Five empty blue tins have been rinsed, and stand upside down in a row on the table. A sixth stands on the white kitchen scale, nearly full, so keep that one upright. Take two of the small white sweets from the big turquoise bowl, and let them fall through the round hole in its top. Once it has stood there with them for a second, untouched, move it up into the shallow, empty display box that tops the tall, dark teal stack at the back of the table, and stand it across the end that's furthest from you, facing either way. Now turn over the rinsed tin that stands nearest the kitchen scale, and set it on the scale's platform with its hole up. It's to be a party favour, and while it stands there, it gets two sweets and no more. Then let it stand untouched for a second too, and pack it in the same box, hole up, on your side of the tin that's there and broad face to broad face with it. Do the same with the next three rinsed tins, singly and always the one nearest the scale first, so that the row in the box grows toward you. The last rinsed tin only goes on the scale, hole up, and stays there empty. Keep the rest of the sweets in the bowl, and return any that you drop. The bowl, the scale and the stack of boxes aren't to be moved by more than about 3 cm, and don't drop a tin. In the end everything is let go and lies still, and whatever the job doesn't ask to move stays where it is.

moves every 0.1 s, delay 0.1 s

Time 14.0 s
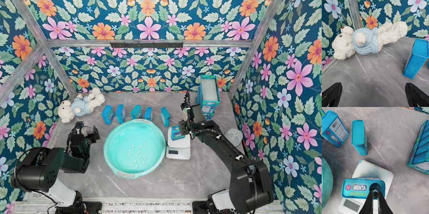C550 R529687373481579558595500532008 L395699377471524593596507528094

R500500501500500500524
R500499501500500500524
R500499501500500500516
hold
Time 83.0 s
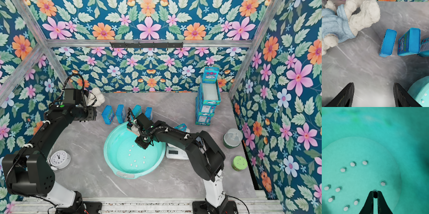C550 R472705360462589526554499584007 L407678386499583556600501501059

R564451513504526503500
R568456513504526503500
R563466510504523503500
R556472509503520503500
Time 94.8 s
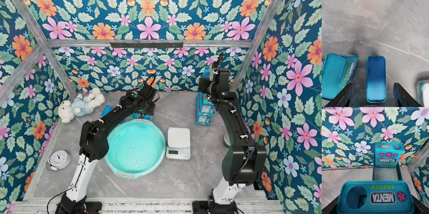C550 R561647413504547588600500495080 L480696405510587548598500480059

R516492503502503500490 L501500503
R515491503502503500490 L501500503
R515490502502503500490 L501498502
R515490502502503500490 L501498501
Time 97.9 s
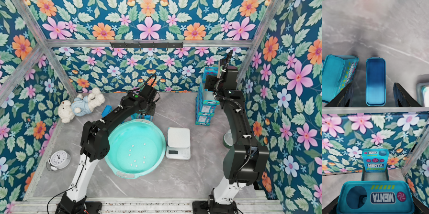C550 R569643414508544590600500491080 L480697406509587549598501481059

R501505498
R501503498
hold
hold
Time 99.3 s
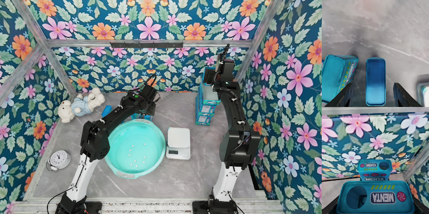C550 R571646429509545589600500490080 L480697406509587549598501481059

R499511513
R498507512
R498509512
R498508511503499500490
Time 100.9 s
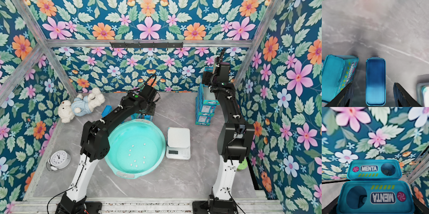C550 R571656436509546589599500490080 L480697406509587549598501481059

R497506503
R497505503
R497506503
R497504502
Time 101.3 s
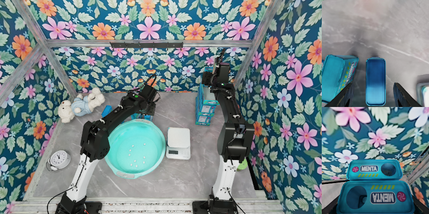C550 R571656436509545589599500490080 L480697406509587549598501481059

R497502501
R497501500
R498500500
hold
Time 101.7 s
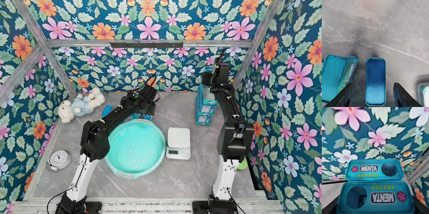C550 R571657436509545589599500490080 L480697406509587549598501481059

R499500500499500500514 L499503503
R499500500499500500514 L498507506
R499500500499500500511 L501516511
L503525515
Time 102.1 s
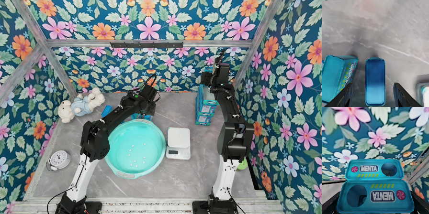C550 R571657436509545589599500490092 L481696406509587549598500481059

R500495497 L505532517499499501500
R500489494 L505537518
R499480485499500501500 L502531515
R498473477499499503500 L499522511
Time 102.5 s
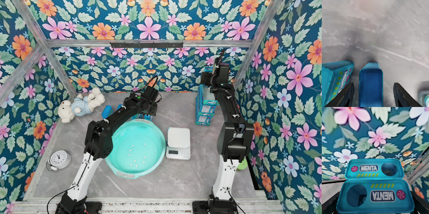C550 R571657436509546589599500490092 L483703409509587549598500481059

R495469464498497507500 L498513509500499500466
R491463452499495510500 L498509509501499500466
R492466456500496509500 L498510508500499500482
R491478455499495511500 L497511507500499501492
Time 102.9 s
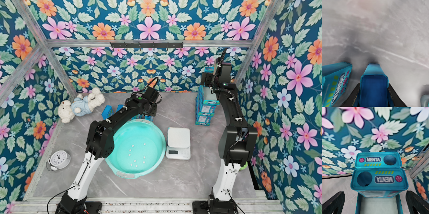C550 R569652429504549587600505492092 L483705410509587549598500481034

R488493456496494514500 L497511507500499501492
R487505458494494514500 L497511507500499501492
R483503457494493515500 L497507507
R479499455496493516500 L498503504501500500490
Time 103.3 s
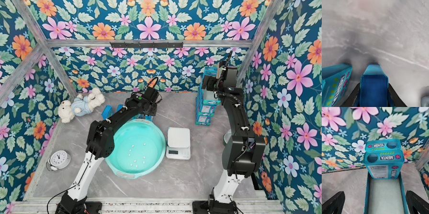C550 R566651418494551586598517496093 L483705411509586549598500482034

R480497457497493515500 L498501501
R478496457497493516500 L499491500501500499490
R477496457497493517500 L500480499503500497490
R478499460496493516500 L500474500503500496490
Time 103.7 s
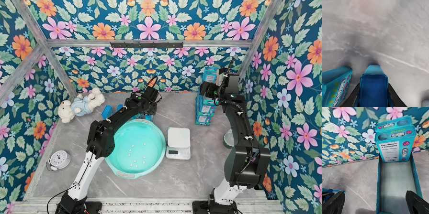C550 R559654405480553582594533502093 L483705412510586550598499482033

R475500459496493516500 L500460500504499491490
R473500459496492516500 L500445500506499487490
R474501460496493515500 L501437500506498485490
R471499459497492516500 L502429499506497481490
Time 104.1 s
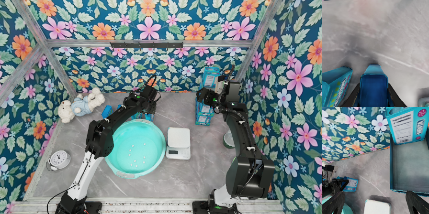C550 R553656394467554578588547505093 L483699413515584551598493483033

R469500458496492517500 L503429498505497479490
R471500462497492516500 L503436497504497480490
R469498463498491516500 L503434496503497478490
R467498462498491517500 L503431495503497476490
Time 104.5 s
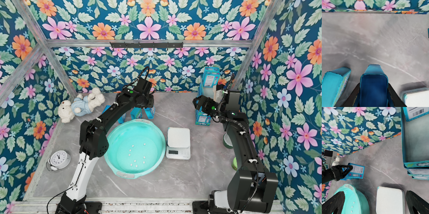C550 R547659385457553573581559505093 L482688414525581553597480486033

R470498464498492515500 L504434493503498477490
R468497464498492516473 L502433488503497477490
R467497464499492517473 L502434484503497476490
R469499466499492516485 L501441482503498477490
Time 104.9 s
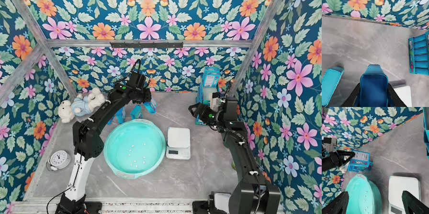C550 R538661375445548568571570507074 L482675413537575555592462490033

R469499465498492516500 L499449476503498477490
R468497466498492517500 L496456471503498476490
R470497468499492515500 L497461471503498477490
R469498467499492516500 L497461469505498475490
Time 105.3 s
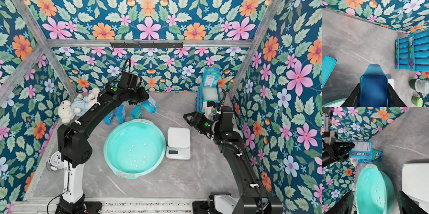C550 R529664365434542562559581507066 L479668405547569554584446495033

R468497468499493517500 L496463467507497474490
R470498470498493516500 L495468468506498476490
R469496471498493517500 L495469468507498475490
R468495472499493517500 L495470468508498473490
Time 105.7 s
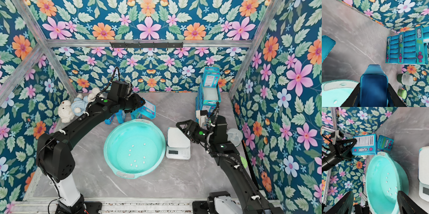C550 R518667355423533555544590506066 L475666393558559556572430499033

R470496473499494516500 L494475469507498475490
R469495475499494516500 L495475468507498475490
R468494477500495517500 L495475467508498473490
R472494481500497516500 L494477468507498476490
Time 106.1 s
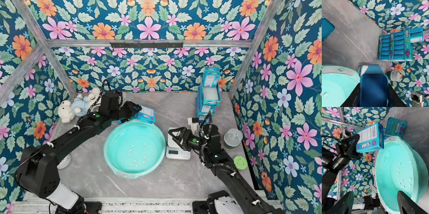C550 R508669347415525547531595504066 L472668384565549559559419502033

R470493485500498517500 L493479467507498475490
R468490491500499518500 L492478467508498474490
R470491494501499516500 L492480469508498476490
R473491498501500515500 L492481467507498475490
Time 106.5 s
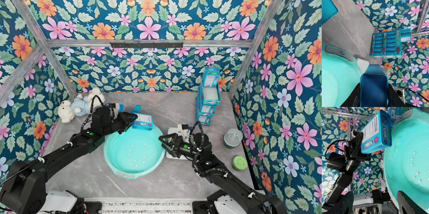C550 R497672341409516539517599500066 L468671372570536562542410505033

R477486502503501514500 L494479468508499475490
R479484503503501513500 L494482467507499476490
R488485502503502510500 L498479477507500481490
R493485502504502508500 L498477481508500483490
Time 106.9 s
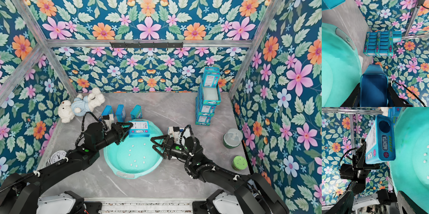C550 R488673340407508536507600497066 L464674363572523565525403507033

R496485502505502507500 L499478482508500485490
R495490502504501505500 L497483479507500486490
R496492501503501504500 L497484481506500488490
R497491501503501503500 L497484485506500489490
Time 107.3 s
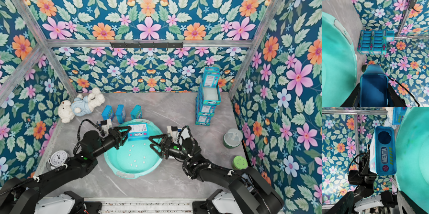C550 R486672341407503537503600497066 L463673358574514566514401505033

R497490501504501503500 L498484488506500490490
R498491501503501502500 L498486488505500491490
R499491501503501502500 L498487487505500492490
R500490501504501502500 L498488486505499492490
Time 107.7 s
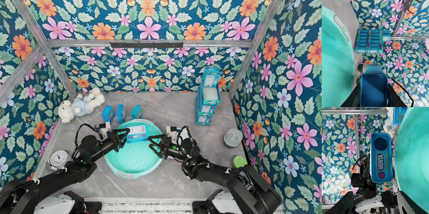C550 R485672341407503537502600497066 L462673356574509567508400505033

R500490501504501502500 L498487488505499492490
R500490501504501502500 L498487491505500494490
R500492500503501501500 L498486494505500495490
R500493500 L499486495505500496490
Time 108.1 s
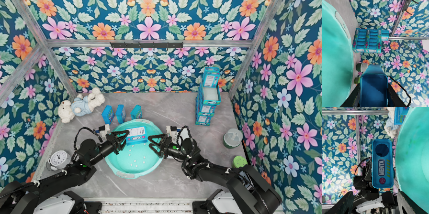C550 R485671341407501537501600498066 L462673354574506567504400505033

R500494500 L499488494504500496490
R501496500 L499489495504500497490
R500497499 L499490495504500497490
R500500499 L501494497
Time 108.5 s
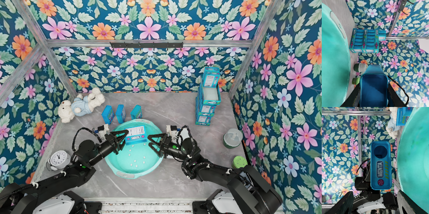C550 R485669342407500538500600500066 L461671353573503568502400502033

L501498498
hold
hold
R500502500
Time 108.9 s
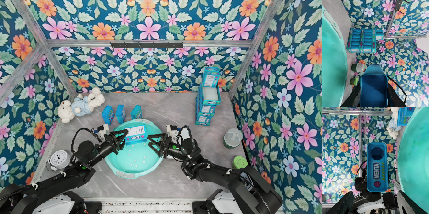C550 R485669341407500538500600501066 L461670353574500568500400500033

hold
R500502500
hold
hold
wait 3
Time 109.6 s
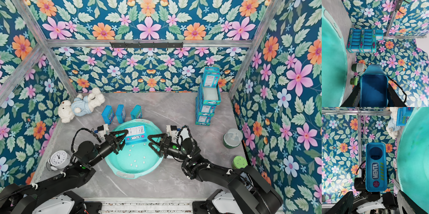C550 R485669341407500538500600500066 L461670353574500568500400500033

R497500503
R493500505
R485501511
R478504517
R476504518
R478501517
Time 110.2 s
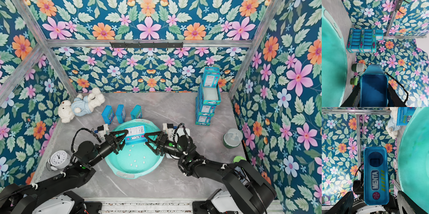C550 R480670345407501537501600499066 L461670353574500568500400500033

R485498512
R490498508
R495500505502501501460
R497501503502501501460
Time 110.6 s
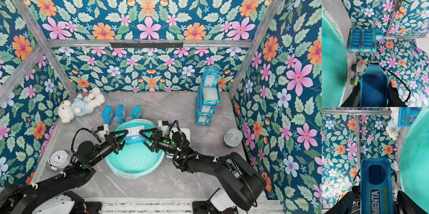C550 R475669348407501537501600499057 L461670353574500568500400500033

R498502503502500501478
R499501502502500501492
R499500502502500501492 L500502500499501501537
R499500502502500501492 L500501500499501501537
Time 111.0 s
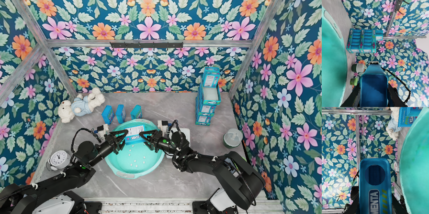C550 R475670348407501537501600500034 L461670353573500568500400500040

L496501497499500501523
R500498501 L492501494
R503497503500502499490 L483500487
R507497504499503497490 L476504482499500502500
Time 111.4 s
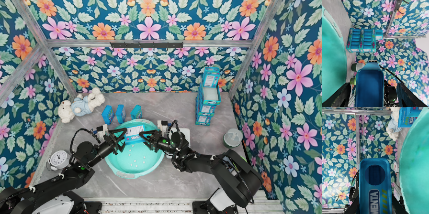C550 R474670349407501537501600501034 L460669351573500568500400499069

R513498508497506492490 L471508483498501507500
R518497509495508488490 L472511485496502511500
R525497513493512483490 L475516495494503517500
R530503515490514479490 L480520501492505521500
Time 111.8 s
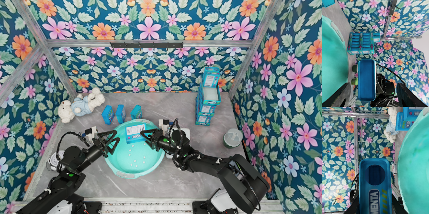C550 R477668350409506541506600500034 L449667347571500571504400496069

R533512516487515475490 L483515508494506523500
R535520515485515472490 L484513510495507524500
R537525513483516471490 L485514510495507524500
R539526510483516471490 L485513511496507524500
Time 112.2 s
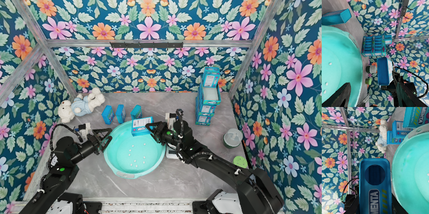C550 R484664356418524552523597493034 L442668351569518570524403501069

R541525509484516472490 L484511511497506524500
R543523508485516472490 L482511512497505525500
R544522507485516472490 L482508512498505525500
R544523507485516472490 L481509514498505525500
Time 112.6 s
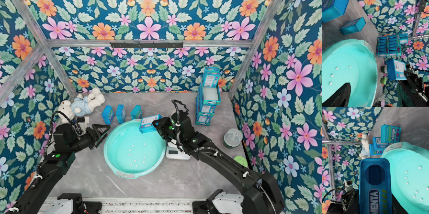C550 R492665361434546559543588478034 L437671357565536566545411504069

R544527507484517471490 L479511515498504525500
R545530506483517471490 L477512515498502525500
R546530504484517471490 L476510516498502525491
R547529503485517472490 L475509517498502525491
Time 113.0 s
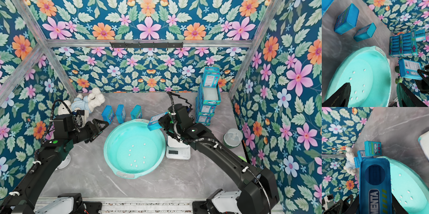C550 R501668366456565562557574463033 L431673363558551563564423503067

R545529502485517472490 L475508518498502525495
R543530501485517472490 L476509517497502525500
R542531500486517472490 L475509517497501525500
R542531498486518472490 L475509517497501526500
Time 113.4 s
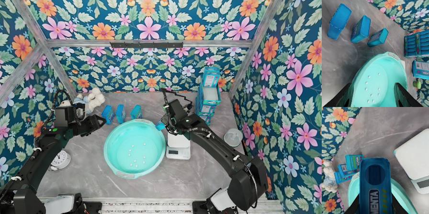C550 R509674370481578559566555449033 L426674370546564562580439503061

R539532495486519472490 L474508517497501526500
R536531494487519472490 L474508517497501526500
R533532491487519472490 L474507517497502525500
R530532488487519472490 L475507517497502525500
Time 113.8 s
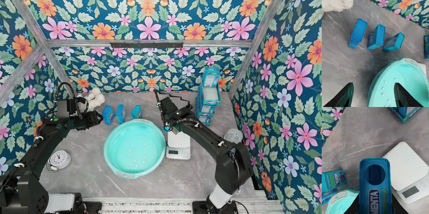C550 R515683373508585551568533434033 L419675376530573561591459503061

R527530487489517474490 L475507516497502524500
R526526486490515477490 L477506514497501522500
R525520485492513480490 L480505511497501519500
R522513486494511484490 L483503509497501516500
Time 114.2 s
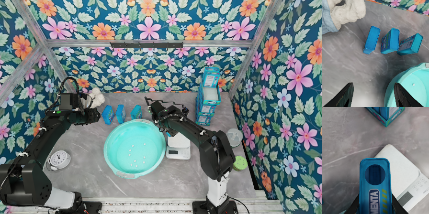C550 R518694374530586541563514424033 L413677382516579559598479502061

R520510487495508486490 L485502507498501514500
R518508486496506488490 L488502506498501512500
R517508487496506488490 L489503505498501510500
R517507487495505489490 L491502505498500508500
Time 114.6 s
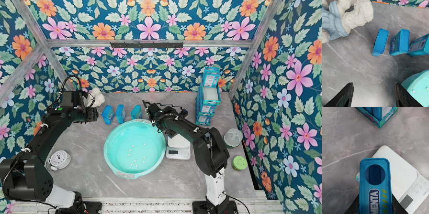C550 R519697374537585538560510420033 L409678384507581558600491501061

R517509487495504490490 L491502505498500508500
R516508487495504491490 L491501505498500508500
R516506487496503491490 L493500504498500507500
R517505486495503491490 L495500503498500505500
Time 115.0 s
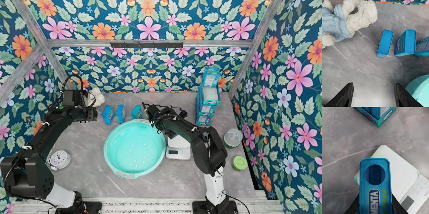C550 R519699374539584537559508419033 L408678385502581558600497501061

R517505486495503491490 L496501501498500503500
R517505486495503491490 L497501501
R517505486495503491490 L497501500
R517505486495503491490 L497501501
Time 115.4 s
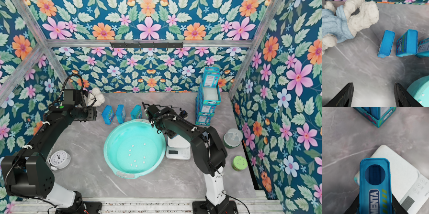C550 R519699374539584537558509419033 L407678386501582558600499501061

R515505487495502491490 L498501500
R513504488495501493490
R509502491496501495490
R506500493497500497490
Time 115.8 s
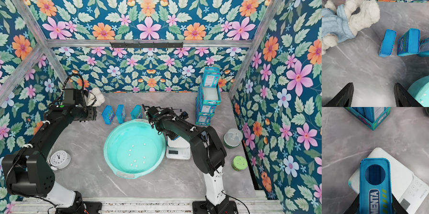C550 R522700372545582535557504418033 L407678386499582557600500501061

R504501495497500498490
R501500497
hold
hold
